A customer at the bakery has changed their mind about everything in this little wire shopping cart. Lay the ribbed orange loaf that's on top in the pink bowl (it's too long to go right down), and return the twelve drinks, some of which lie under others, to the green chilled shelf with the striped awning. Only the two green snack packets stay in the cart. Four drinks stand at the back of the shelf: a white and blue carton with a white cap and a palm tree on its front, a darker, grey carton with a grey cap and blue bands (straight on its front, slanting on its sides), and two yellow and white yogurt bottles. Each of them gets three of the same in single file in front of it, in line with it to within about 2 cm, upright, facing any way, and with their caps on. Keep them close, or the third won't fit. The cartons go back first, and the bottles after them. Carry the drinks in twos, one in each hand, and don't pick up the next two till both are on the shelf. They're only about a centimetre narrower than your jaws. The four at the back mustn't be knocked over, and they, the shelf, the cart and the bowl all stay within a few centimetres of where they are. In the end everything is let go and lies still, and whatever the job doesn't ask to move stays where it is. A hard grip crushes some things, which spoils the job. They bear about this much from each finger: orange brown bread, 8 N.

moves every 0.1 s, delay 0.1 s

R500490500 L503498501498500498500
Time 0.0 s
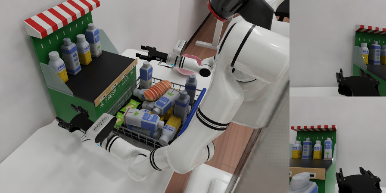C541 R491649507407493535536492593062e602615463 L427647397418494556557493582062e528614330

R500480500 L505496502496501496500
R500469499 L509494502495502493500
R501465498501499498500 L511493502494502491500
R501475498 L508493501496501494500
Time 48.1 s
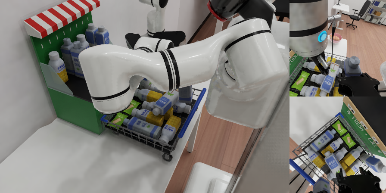C541 R511643439507599512457492590061e537553471 L532632421534573559594480471046e483560324

R502501505 L482494482497496498490
R502501505500498499500 L478495486497493498490
R504502506500497499500 L472494483497492499490
R504502507501498499500 L466495480496490500490
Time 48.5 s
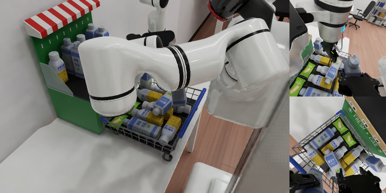C541 R512643440508599512454492589061e537554472 L523629413531575559595477479046e486553315

R503501505 L478497486497493499490
R504502506501497499500 L476496490497492500490
R505503508501496498500 L469495490497489501490
R506504509501495498500 L462495489497487503490
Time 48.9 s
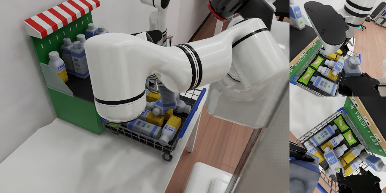C541 R514644442509599514450493586061e538554473 L512627409523577559597477491046e489548308

R504503507500497499500 L476497493498491501490
R505503507500497499500 L475496497499491502490
R505503508501496498500 L468495497498488503490
R506504507501495498500 L464494497498488504490
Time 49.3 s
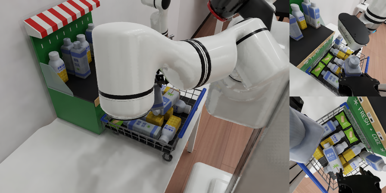C541 R516645444511598514445494583061e539555474 L501625406512579560598480507046e492543306

R505504502501494497500 L465494499499487504490
R505505498501493497500 L463494501499486504490
R503504496501495498500 L468494501499489505490
R503504496501494497500 L467494503500488505490
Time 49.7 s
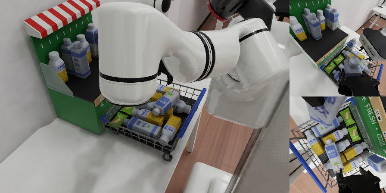C541 R518647444513598516438495578061e538556473 L487623407496580559596486525046e492538307

R503504495501493497500 L465494504500487505490
R504504495501495498500 L470494504500489505490
R502504490501495498500 L470494505500489505490
R500504485501494497500 L467494506500487505490
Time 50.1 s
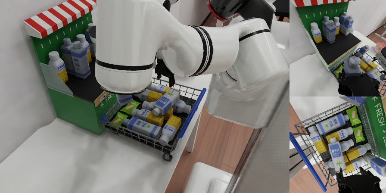C541 R519648441515597519432497573061e536557468 L474621409481579558590491543046e491537309

R500504485500495497500 L472494505501489505490
R500503486501495498500 L471492506501489506490
R500503484501494498500 L468492507501487506490
R500503485500494498500 L472492507501490505490
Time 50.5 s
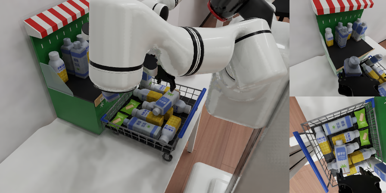C541 R519650434517596521426499567061e534558461 L462618411464576554581496559046e488540314

R499502490500497498500 L477493506501491504490
R499502492501498499500 L477494505501490504490
R499501493 L479493505501492504490
R499501495500498499500 L483495504501493503490
